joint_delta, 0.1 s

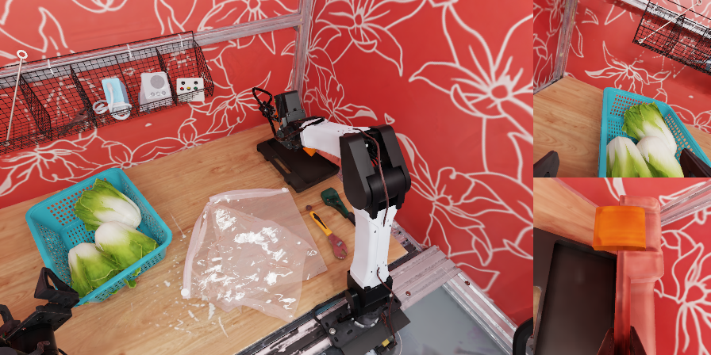R joints -5 110 81 -11 24 -39, 516 -417 163, 67 -46 -58, 8 -73 68, 11. L joints -15 37 10 25 -24 -21, 284 293 214, 99 15 -3, 15 -92 36, 94. Camera -88 2 742, 59 -32 -75, -47 -88 1

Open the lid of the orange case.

R458490578382415538494
